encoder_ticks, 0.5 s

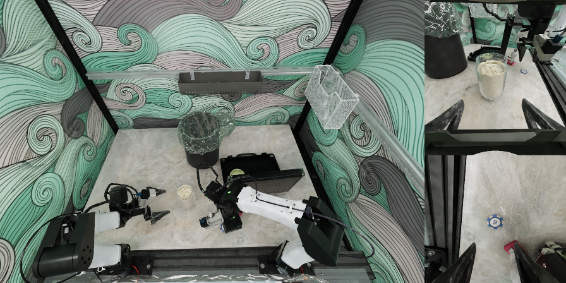R joints 53 88 58 -59 -3 -53, 144 -89 67, -2 5 -100, 96 29 0, 63. L joints 8 79 12 19 75 45, 224 174 91, 32 -93 -19, -94 -33 2, 95. Camera -114 -41 868, 65 1 -76, -1 -100 -2
2653,3047,2707,1381,2015,1447,63,2143,2945,2189,2268,2898,2559,95

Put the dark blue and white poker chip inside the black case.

2665,3074,2682,1432,2018,1452,62,2143,2945,2189,2268,2898,2559,96
